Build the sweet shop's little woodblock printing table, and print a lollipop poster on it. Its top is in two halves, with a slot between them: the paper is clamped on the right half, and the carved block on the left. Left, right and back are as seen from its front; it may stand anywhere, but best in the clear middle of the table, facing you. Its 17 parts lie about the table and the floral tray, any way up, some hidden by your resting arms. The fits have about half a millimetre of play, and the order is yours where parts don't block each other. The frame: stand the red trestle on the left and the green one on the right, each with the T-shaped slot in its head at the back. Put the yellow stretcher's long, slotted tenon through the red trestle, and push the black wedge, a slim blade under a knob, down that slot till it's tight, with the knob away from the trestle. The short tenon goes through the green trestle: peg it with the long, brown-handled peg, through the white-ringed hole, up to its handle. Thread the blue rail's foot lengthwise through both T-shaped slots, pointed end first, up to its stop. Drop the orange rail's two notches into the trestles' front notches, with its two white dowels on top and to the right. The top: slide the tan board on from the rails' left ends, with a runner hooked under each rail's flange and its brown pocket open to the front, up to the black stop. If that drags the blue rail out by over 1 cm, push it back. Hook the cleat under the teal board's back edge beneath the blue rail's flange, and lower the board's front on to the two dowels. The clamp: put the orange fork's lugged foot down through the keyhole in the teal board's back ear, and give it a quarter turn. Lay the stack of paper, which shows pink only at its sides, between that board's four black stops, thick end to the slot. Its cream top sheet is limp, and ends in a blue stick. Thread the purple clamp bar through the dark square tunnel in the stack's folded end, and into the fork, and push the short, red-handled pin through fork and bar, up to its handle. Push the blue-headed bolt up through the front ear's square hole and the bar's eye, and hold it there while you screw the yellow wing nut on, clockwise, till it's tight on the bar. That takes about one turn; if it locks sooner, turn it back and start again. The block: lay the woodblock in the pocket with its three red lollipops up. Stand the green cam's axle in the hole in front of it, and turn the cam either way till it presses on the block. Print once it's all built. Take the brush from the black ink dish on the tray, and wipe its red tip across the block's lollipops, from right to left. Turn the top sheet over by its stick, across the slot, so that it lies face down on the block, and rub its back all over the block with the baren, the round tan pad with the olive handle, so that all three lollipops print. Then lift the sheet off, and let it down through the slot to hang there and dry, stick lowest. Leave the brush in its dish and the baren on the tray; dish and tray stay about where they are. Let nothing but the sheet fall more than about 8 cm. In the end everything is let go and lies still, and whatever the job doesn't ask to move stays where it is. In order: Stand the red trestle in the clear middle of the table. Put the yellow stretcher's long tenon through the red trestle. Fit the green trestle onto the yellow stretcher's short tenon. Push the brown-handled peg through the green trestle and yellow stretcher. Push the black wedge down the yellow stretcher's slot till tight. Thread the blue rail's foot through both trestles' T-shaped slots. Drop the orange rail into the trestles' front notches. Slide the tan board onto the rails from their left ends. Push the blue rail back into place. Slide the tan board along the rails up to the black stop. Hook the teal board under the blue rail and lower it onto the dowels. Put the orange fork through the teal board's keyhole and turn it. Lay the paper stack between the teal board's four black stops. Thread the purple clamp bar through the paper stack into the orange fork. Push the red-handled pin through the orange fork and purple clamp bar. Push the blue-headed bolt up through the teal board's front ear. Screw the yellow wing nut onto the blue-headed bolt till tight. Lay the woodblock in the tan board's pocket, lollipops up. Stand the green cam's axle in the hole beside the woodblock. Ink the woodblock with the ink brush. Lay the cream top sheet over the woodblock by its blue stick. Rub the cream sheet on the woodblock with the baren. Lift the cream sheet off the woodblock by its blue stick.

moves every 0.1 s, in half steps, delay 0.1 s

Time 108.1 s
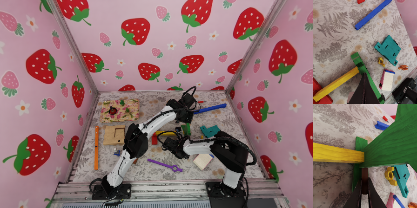C550 R548713353537559572588453494023 L551684370543587525583473451000

R515520479487498494500 L493524489494500508500
R528534464478498489500 L493524489494500508500
R529538462476496488500 L493524489494500508500
R527538462475496489500 L492524488494500508500
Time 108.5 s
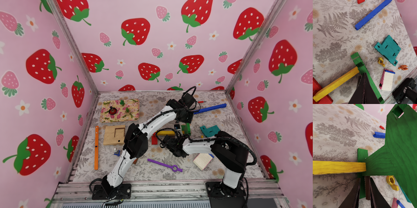C550 R547711355536556574589455491022 L551684370543587525583473451000

R524534465476498491500 L492524488494500508500
R513524475481498495500 L492524488494500508500
R507516485488498498500 L493524489494500508500
R504510493494500500500 L493524489494500508500
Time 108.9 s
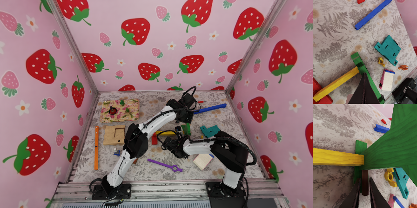C550 R550715352538561569587451496022 L551684370543587525583473451000

R501504496 L493524489494500508500
L492524488494500508500
R497498503 L492524488494500508500
R497496503 L492524488494500508500
